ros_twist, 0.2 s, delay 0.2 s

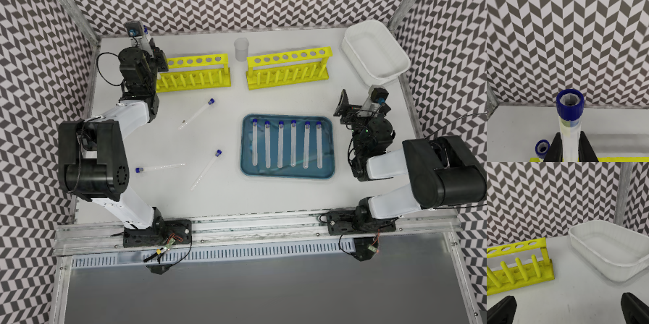R 361 -319 139, 99 -13 -10, -14 -99 -7, 92. L 531 294 201, 98 4 -18, 4 -100 0, 15. Camera -46 52 836, 30 -2 -95, -6 -100 0

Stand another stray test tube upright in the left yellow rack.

right_twist: {linear: {x: 0.000, y: 0.000, z: 0.000}, angular: {x: 0.00, y: 0.00, z: 0.00}}
right_gripper: {position: 0.092}
left_twist: {linear: {x: -0.002, y: 0.004, z: -0.091}, angular: {x: 0.00, y: 0.00, z: 0.00}}
left_gripper: {position: 0.000}
